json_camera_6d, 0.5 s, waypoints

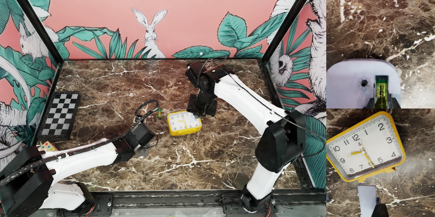R 133 29 792, -9 50 86, 96 26 -5, 1. L -97 144 828, 9 5 99, 98 16 -9, 19. Camera 836, 0 -52 -85
{"right": {"position": [0.133, 0.029, 0.792], "rotation": [0.255, -0.826, 0.503, 0.963, 0.264, -0.054], "gripper": 0.001}, "left": {"position": [-0.097, 0.144, 0.828], "rotation": [0.168, -0.985, 0.038, 0.982, 0.163, -0.093], "gripper": 0.019}}

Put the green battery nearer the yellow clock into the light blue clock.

{"right": {"position": [0.133, 0.029, 0.792], "rotation": [0.255, -0.826, 0.503, 0.963, 0.264, -0.054], "gripper": 0.000}, "left": {"position": [-0.096, 0.138, 0.795], "rotation": [0.404, -0.909, 0.108, 0.905, 0.380, -0.191], "gripper": 0.027}}
